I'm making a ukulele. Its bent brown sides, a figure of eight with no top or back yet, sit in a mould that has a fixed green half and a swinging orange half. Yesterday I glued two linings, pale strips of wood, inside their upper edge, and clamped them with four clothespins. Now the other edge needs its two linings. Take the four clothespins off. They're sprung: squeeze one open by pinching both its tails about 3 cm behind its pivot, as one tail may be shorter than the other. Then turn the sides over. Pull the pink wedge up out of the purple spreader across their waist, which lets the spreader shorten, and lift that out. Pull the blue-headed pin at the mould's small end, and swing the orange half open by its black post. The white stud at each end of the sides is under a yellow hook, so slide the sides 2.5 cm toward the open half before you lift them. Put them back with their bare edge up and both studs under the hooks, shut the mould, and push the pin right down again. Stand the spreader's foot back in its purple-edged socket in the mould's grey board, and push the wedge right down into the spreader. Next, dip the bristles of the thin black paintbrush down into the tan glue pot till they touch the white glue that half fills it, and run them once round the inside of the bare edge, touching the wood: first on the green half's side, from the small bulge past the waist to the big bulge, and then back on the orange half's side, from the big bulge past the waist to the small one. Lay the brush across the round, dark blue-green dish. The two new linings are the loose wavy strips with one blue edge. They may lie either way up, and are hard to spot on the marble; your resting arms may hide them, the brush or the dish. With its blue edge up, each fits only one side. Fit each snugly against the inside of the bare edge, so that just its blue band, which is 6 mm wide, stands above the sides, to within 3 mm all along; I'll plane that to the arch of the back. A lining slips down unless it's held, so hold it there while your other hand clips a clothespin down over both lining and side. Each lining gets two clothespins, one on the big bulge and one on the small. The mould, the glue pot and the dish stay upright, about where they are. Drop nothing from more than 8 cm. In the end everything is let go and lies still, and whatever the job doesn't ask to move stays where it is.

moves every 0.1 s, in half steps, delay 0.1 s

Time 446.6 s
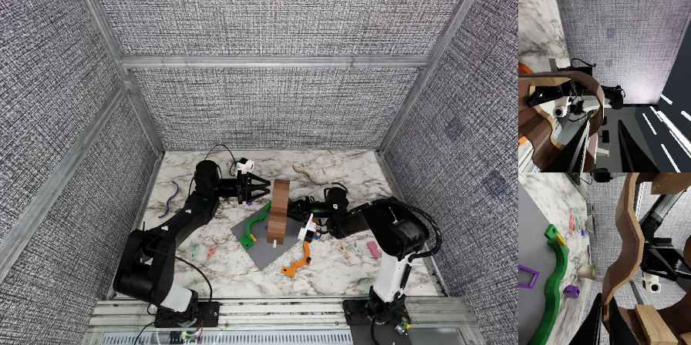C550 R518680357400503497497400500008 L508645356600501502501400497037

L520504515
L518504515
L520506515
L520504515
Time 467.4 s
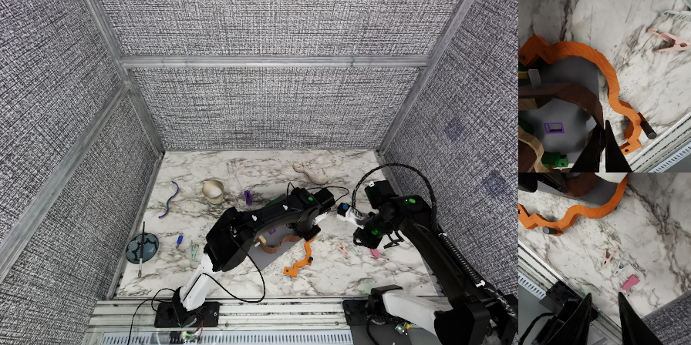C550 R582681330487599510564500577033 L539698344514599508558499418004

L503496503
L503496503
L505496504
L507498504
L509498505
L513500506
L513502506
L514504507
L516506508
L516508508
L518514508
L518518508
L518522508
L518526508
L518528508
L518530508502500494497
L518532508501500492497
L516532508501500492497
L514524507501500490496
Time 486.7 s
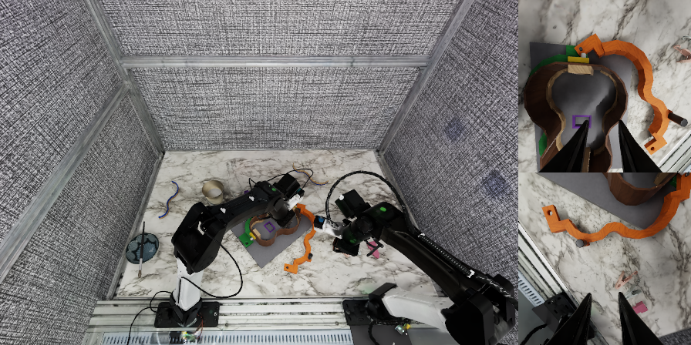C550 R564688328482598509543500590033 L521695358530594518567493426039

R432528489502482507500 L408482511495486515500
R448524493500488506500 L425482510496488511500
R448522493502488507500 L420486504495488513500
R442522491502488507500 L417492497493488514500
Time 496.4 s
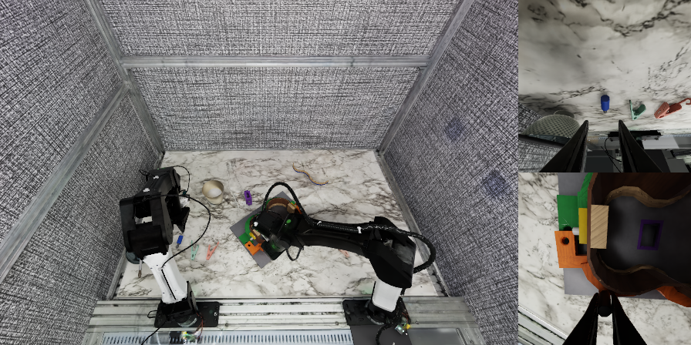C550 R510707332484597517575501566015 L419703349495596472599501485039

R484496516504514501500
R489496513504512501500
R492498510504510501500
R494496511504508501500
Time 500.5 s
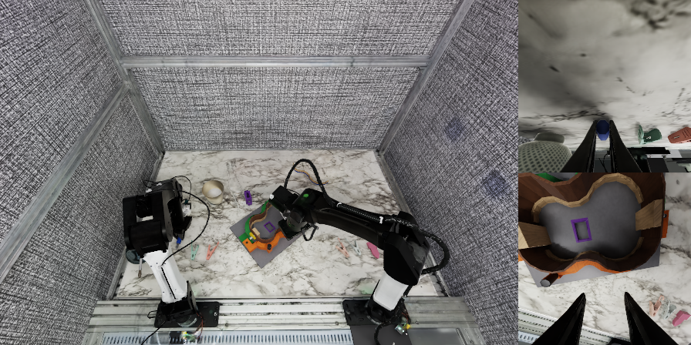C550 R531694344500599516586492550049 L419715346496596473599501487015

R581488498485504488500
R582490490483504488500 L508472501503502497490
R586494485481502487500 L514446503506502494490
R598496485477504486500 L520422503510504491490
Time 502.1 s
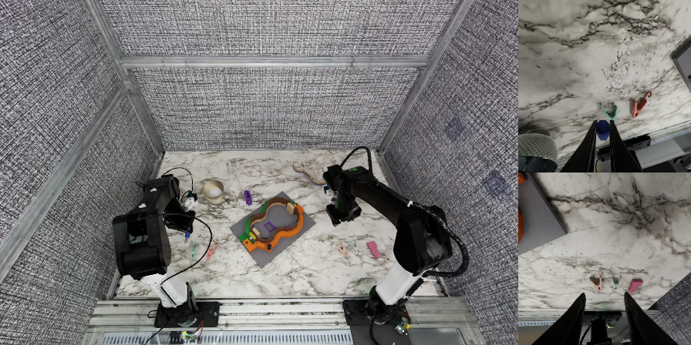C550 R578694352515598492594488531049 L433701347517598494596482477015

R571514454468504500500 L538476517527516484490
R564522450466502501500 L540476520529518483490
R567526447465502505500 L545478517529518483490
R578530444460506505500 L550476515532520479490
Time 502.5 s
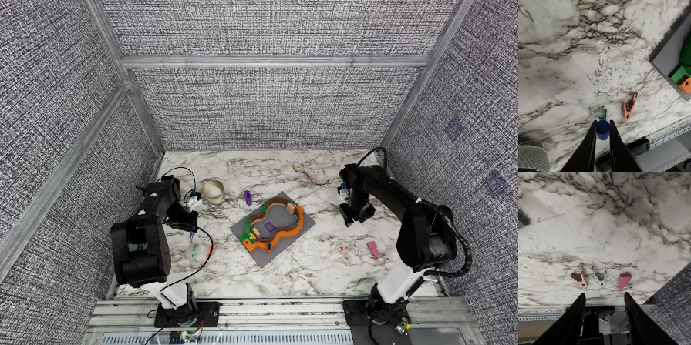C550 R590696351515598484596489525049 L438699347525597502593477470015

R562524449464504507500 L540476518529518484490
R552530446465502509500 L540476520529518483490
R550534445466502512500 L544476519532520481490
R562542443464506513500 L550476515533522478490
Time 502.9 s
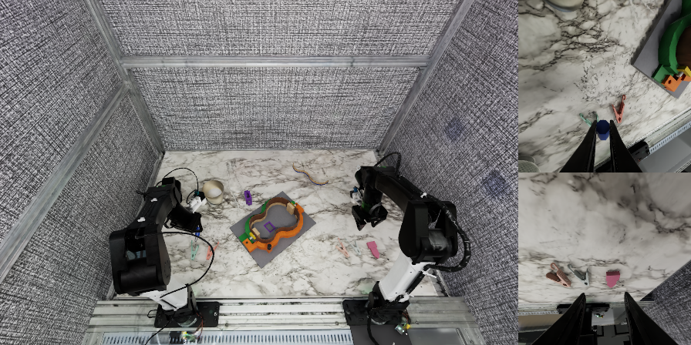C550 R602700349512596474598493520049 L443698348533594509589473463015

R545534448468504512500 L541476516529518483490
R517522457475498511500 L547472518534522480490
R493508464482494509500 L557468518540526476490
R486504468485494507500 L569464513546530471490
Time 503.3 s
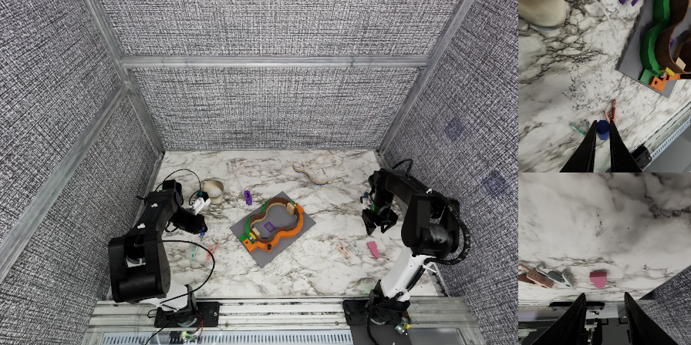C550 R610704347509594467599496515049 L448697347542590515583469454015

R486504468485494507500 L573460515551534469490
R486504466485494507500 L573460515553534469490
R488502468487496508500 L571460514553534468490
R491500476489498507500 L572458512553536468490
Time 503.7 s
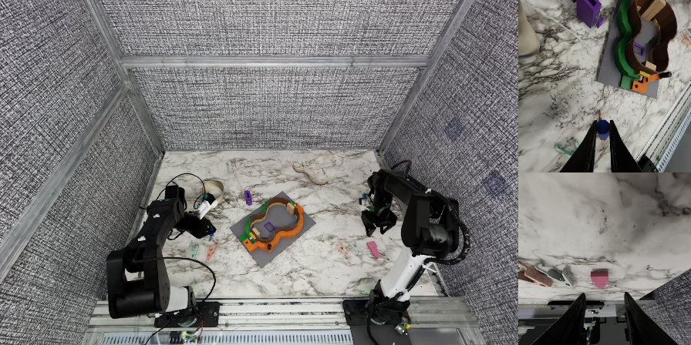C550 R609704344509593464598498518049 L458695346556580523572467439015

R493498485492500506500 L571456509555536468490
R494498492 L570456507557536469490
R498498495 L569456503558536467490
L567456502558538467490
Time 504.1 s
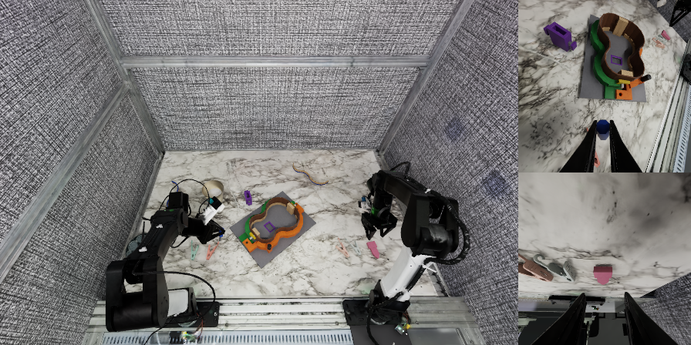C550 R608704342507592461598500518049 L467693345570566528558470424015

L566458499558538467490
L565458497560538468490
L562460492560538468490
L561460489562538468490
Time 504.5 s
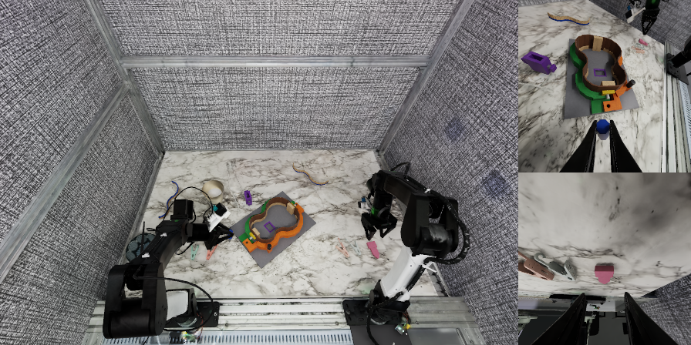C550 R608704342507591460598501518049 L475692342582551527543477412015

R501500504 L557464488562538468490
R501500504 L551476492557534471490
R501500504 L545484499553528476490
R501498504 L532486505543522481490
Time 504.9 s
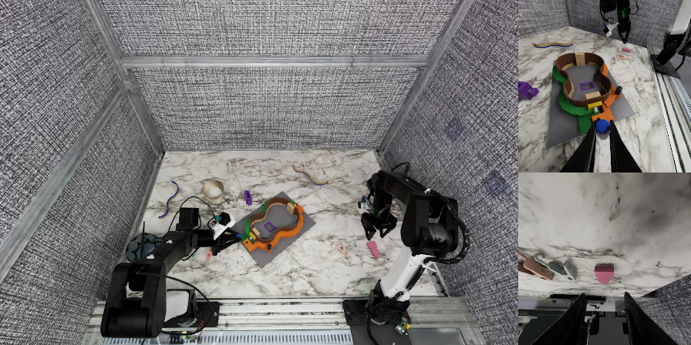C550 R608704342507591460598501518049 L482694339591536522528489405015

R501498504 L526488511534514486490
R501498504 L519486517529510489490
L518494515522508491490
L515490512517508493490
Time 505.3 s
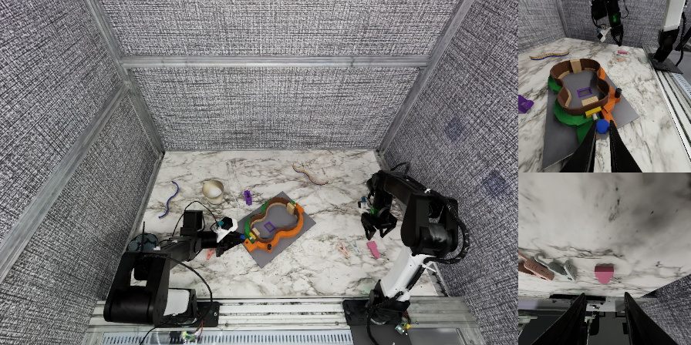C550 R608704342507591460598501518049 L484696340592532522524496403015

L514490509517508493490
L514490507517506493490
L514496507515506494490
L514500507513506494490
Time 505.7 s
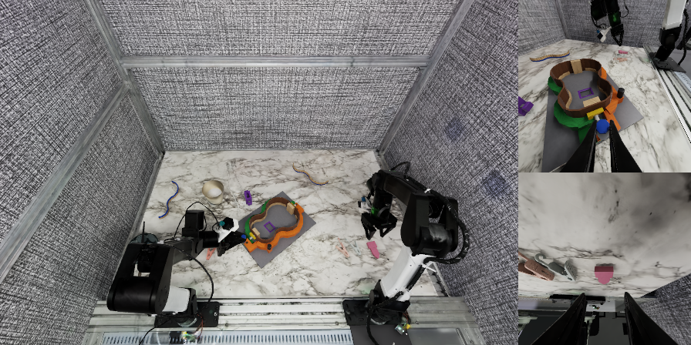C550 R608704342507592460598501518049 L485697340593531522524497403015

L514496509515506494490
L510490508514506496490
L509488503514504496490
L508488503511504498490
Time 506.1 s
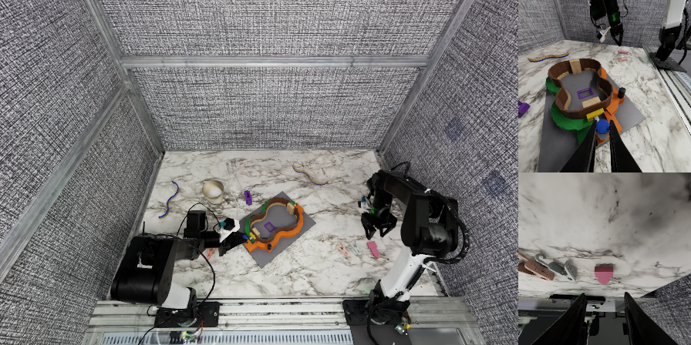C550 R608704342507592460598501518049 L486698341593529521523497403015

L508488503511504498490
L507488504511504498490
L505490504510504497490
L503492503507502498490
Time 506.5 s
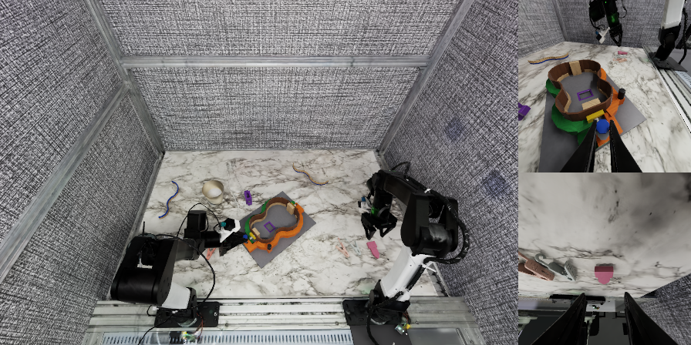C550 R608704342507592460598501518049 L487697342593528521522500403015

L502494501
L503496499
L501498496
hold
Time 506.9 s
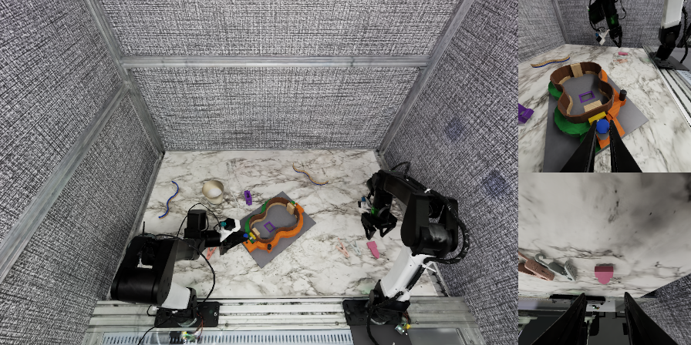C550 R608704342507592460598501518049 L487697342594528522522502402015

hold
hold
L503500499501502498490
L504498499
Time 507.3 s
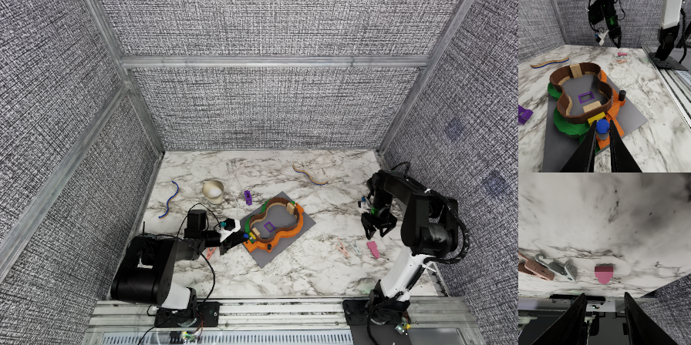C550 R608704342507592460598501518049 L487697342594527521522502402015

hold
hold
hold
hold
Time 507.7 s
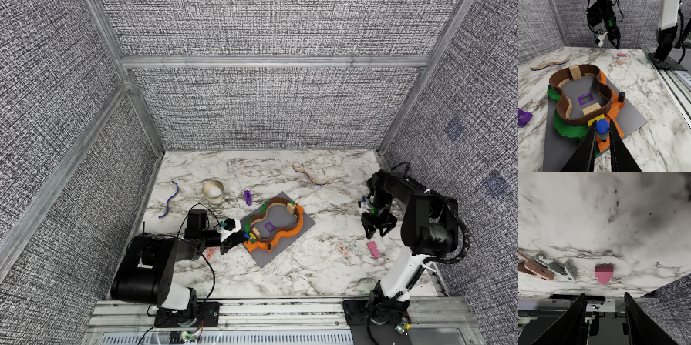C550 R608704342507592460598501518049 L488696342594526521521503402015

hold
hold
hold
hold
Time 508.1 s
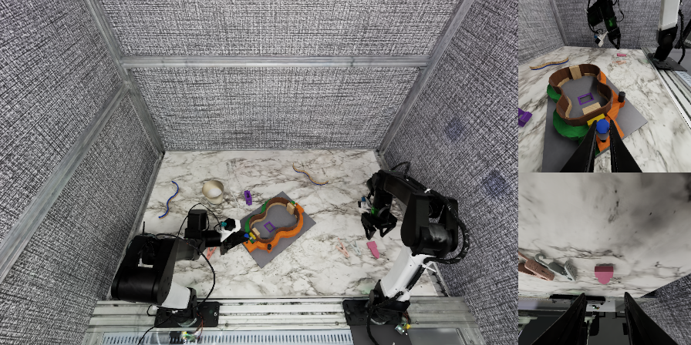C550 R608704342507592460598501518049 L488696342594526521521502402015

hold
L498506499499500502509
L497508501
L497512501
L497512501499498502500
L499510502
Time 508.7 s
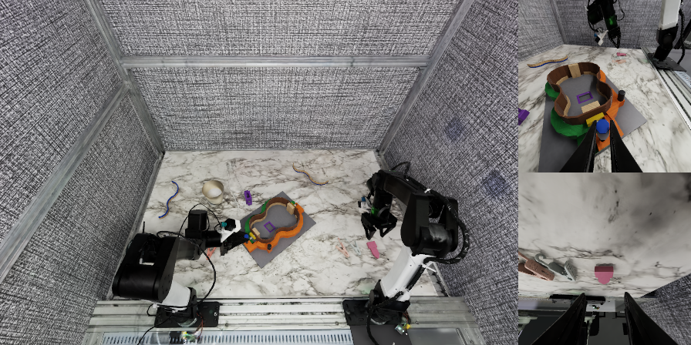C550 R608704342507592460598501518049 L488698341594527520521500402016

L499510504
L498512506
L499516504
L499520504
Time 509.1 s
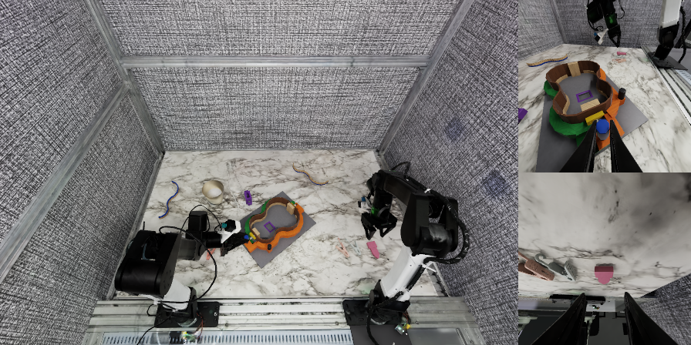C550 R608704342507592460598501518049 L488700341594527520521501402016

L497522501
L499518504
L497518501
L497522501
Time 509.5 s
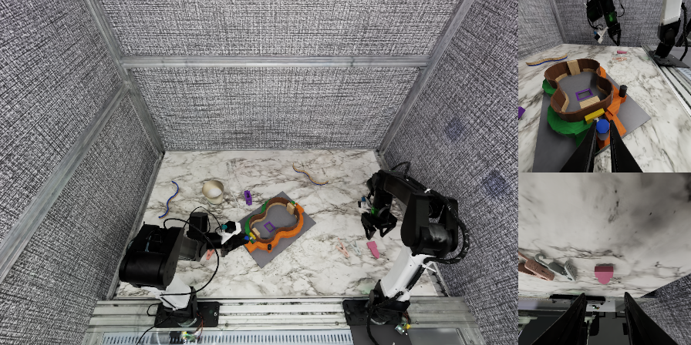C550 R608704342507592460598501518049 L488701342594526520520502402016

L497526501
L498524499496498505500
L498516499
L498508499
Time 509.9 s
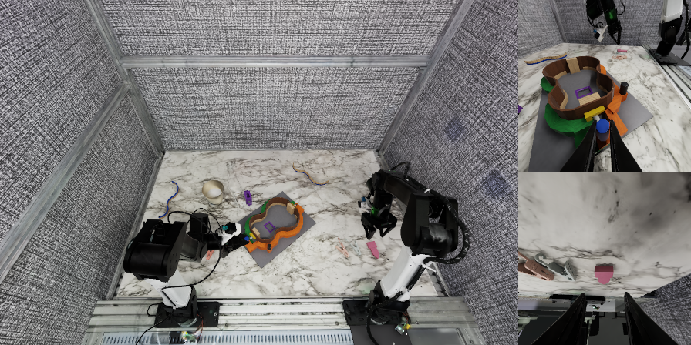C550 R608704342507592460598501518049 L488704342594526520521502402016

L498508499
L498508499
L498508499
L498508499
L498508499
L498508499
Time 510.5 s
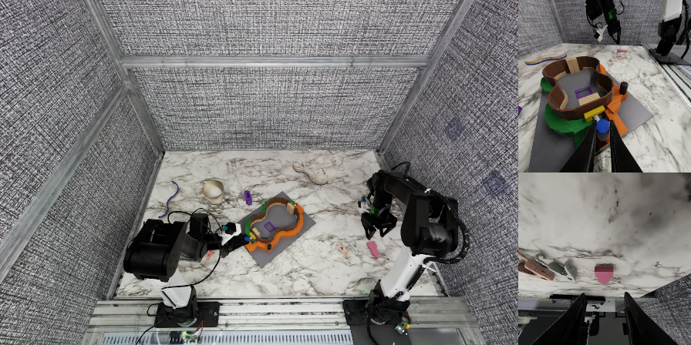C550 R608704342507592460598501518049 L488704342594526520520502402016

L498508499
L498508499
L498508499
L497506501
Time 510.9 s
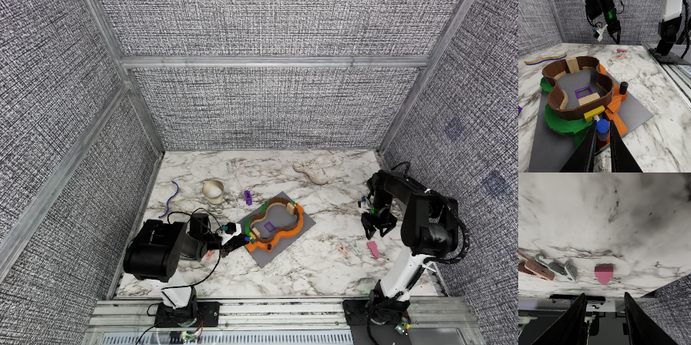C550 R608704342507592460598501518049 L488704342594526520520502402016

L498506499
L498506499
L498506499
L498506499
L498506499
L498506499
L498506499
L498506499
L498506499
L498504499499498502518
L498504499499498502518
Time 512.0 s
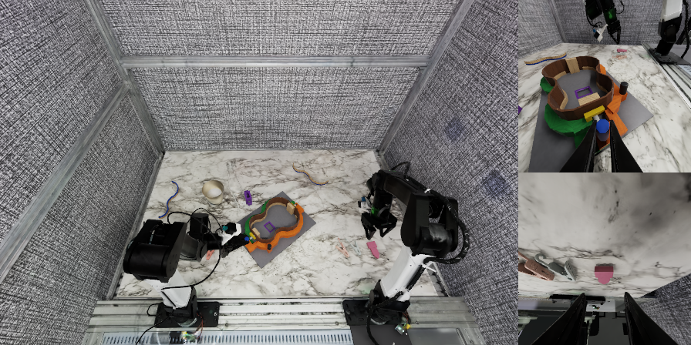C550 R608704342507592460598501518049 L487706342593529521522500402022

L502494501503502497511
L506478508511504491500
L506476506511506491500
L506476506511506491500
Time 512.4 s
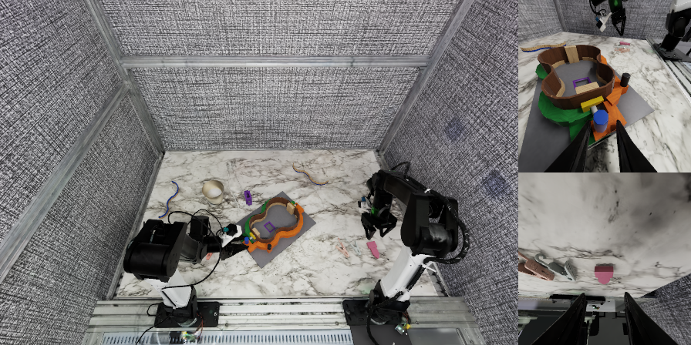C550 R608704342507592460598501518049 L487707341592532522524498403033

L495474502509506492500
L481474500506504494500
L472476497506504496500
L468476495505502498500
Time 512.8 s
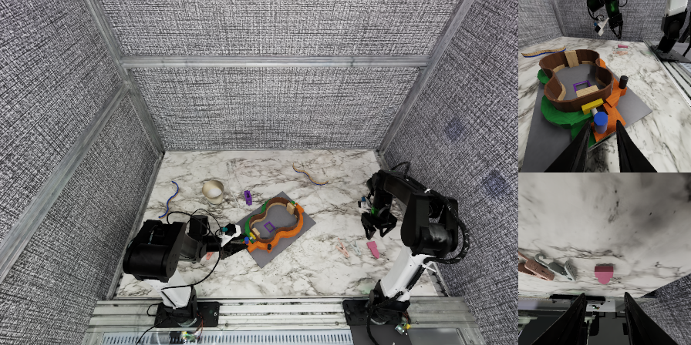C550 R608704342507592460598501518049 L485705341593529522522500403033

L472478490
L475480487496504499500
L481468500484500503513
L487458513474496508513
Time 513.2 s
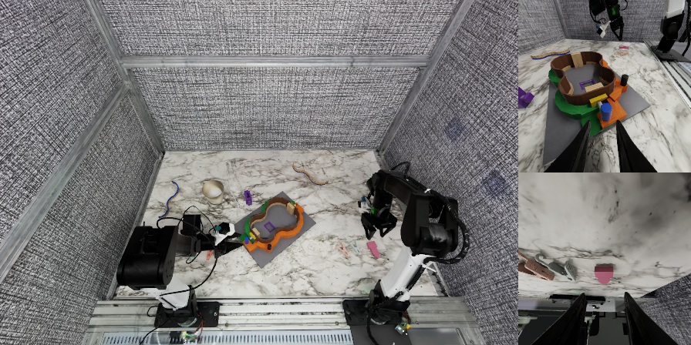C550 R608704342507592460598501518049 L481703342593530522523500403038

L496456524464490513507
L498468529456486519500
L498486529445480524500
L500494530443478525500
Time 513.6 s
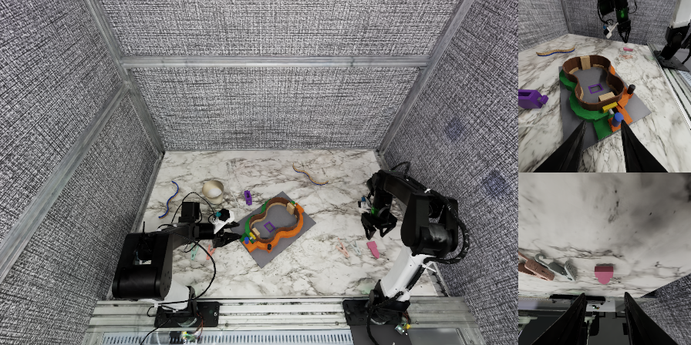C550 R608704342507592460598501518049 L481695349590538521527490404045

L498500531442474527500
L497506533442472527500
L495512532443468529500
L495514532445466530500
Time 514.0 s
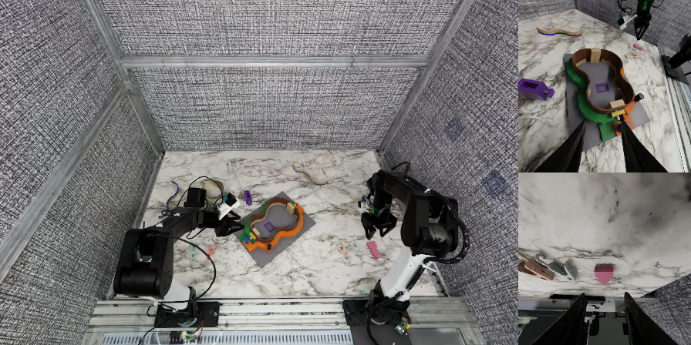C550 R608704342507592460598501518049 L482693355583553520538473412045

L495512534449464531500
L494512536451464532500
L491514537454462531500
L490516535455460531500
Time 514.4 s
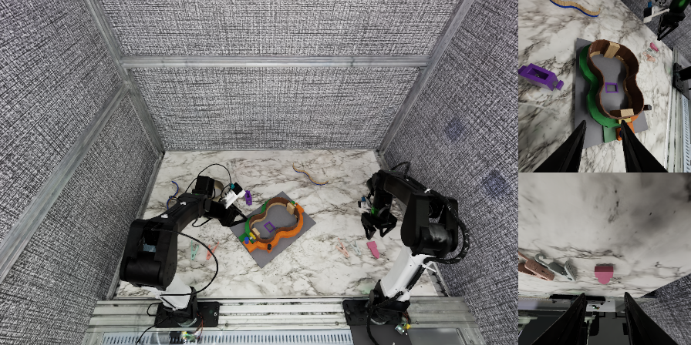C550 R608704342507592460598501518049 L483694362572567518554462425045

L490516535459458533500
L490514535461456533500
L490514535465454534500
L488514536467454535500
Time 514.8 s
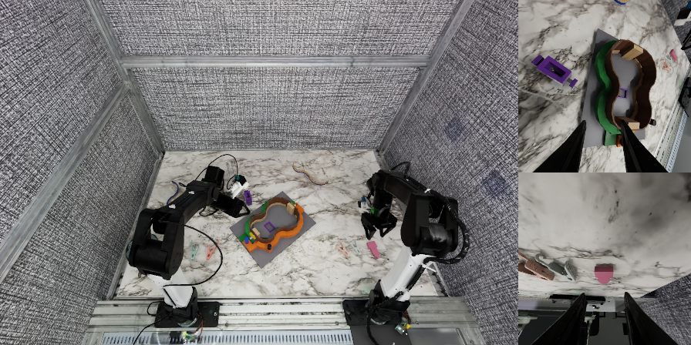C550 R608704342507592460598501518049 L484695368559579518571459443045

L486514533469452536500
L486514535472450537500
L485512533477448536500
L485512533479448537500
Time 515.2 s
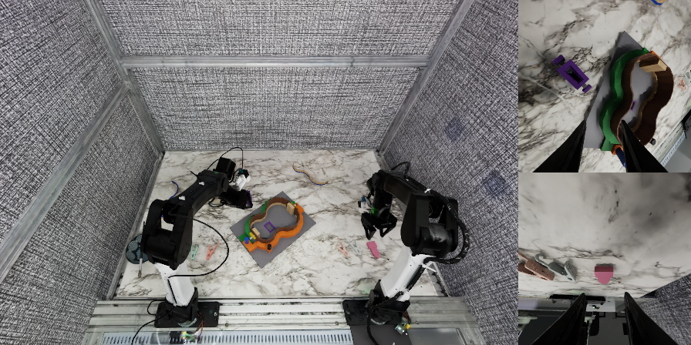C550 R608704342507592460598501518049 L485696374543588518586465463045

L483510532481446536500
L482510534485446537500
L481508531490444537500
L479508531492444535500
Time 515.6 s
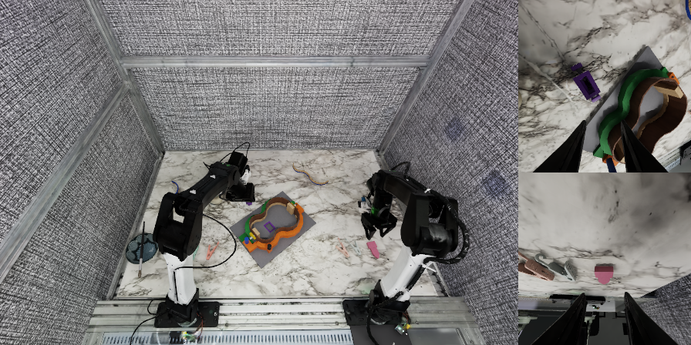C550 R608704342507592460598501518049 L487696380526595520596477485045

L476506519495458528500
L475504517497460527500
L476502515499462527500
L481500519502464526500
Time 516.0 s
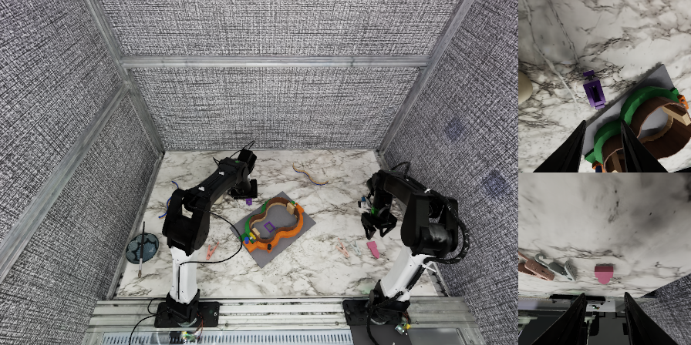C550 R608704342507592460598501518049 L487697383513597522599486503045

L483500513501472522500
L479502512501472522500
L478502514501472522500
L482502517505470523500
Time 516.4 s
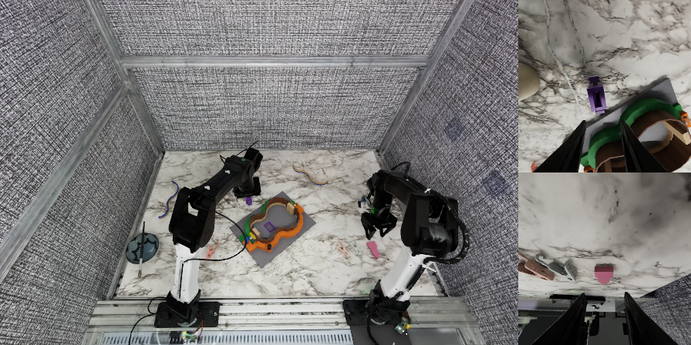C550 R608704342507592460598501518049 L488697386504597524599493514045

L482502515505472523500
L480502508504478518500
L477500505501484515500
L476498502500488513500
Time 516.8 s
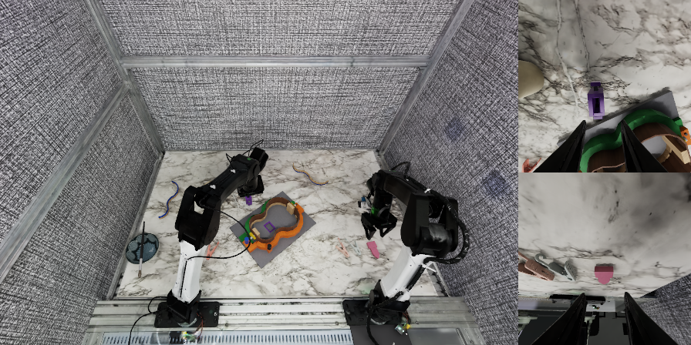C550 R608704342507592460598501518049 L488697387497596526597497523045

L478498501501492511500
L480498502501494511500
L480500502501494511500
L483500500499496508500
